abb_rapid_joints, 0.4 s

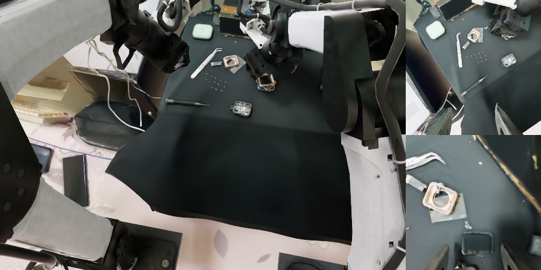R joints 18 147 102 -24 -11 -25, 506 -2 30, 27 30 -91, 71 -70 -2, 59. L joints 1 99 68 -39 15 33, 387 167 204, 34 -25 -91, -57 -82 1, 49. Camera 60 6 681, 32 15 -94, 18 -98 -9
T_ROB_R: MoveAbsJ [17.8,147.4,102.0,-24.2,-11.4,-25.1], vmax, fine, tool0;
T_ROB_R: g_MoveTo 59.4;
T_ROB_L: MoveAbsJ [1.0,99.5,67.9,-38.5,15.1,33.5], vmax, fine, tool0;
T_ROB_L: g_MoveTo 48.5;

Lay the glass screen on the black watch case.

T_ROB_R: MoveAbsJ [17.6,148.7,102.2,-22.7,-11.4,-24.9], vmax, fine, tool0;
T_ROB_R: g_MoveTo 60.2;
T_ROB_L: g_MoveTo 49.3;
